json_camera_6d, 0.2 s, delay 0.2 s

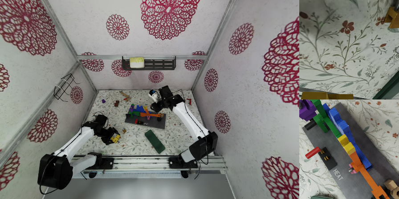R 29 53 761, -49 21 84, 70 -47 53, 37. L -259 297 789, 49 55 67, 57 -79 23, 61. Camera 887, 0 -64 -77
{"right": {"position": [0.029, 0.053, 0.761], "rotation": [-0.513, -0.854, -0.082, 0.703, -0.473, 0.531], "gripper": 0.037}, "left": {"position": [-0.259, 0.297, 0.789], "rotation": [-0.661, -0.268, 0.701, 0.567, -0.790, 0.232], "gripper": 0.061}}

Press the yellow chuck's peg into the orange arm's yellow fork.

{"right": {"position": [0.023, 0.049, 0.764], "rotation": [-0.518, -0.851, -0.090, 0.680, -0.474, 0.560], "gripper": 0.037}, "left": {"position": [-0.237, 0.260, 0.783], "rotation": [-0.443, -0.596, 0.670, 0.727, -0.676, -0.120], "gripper": 0.019}}
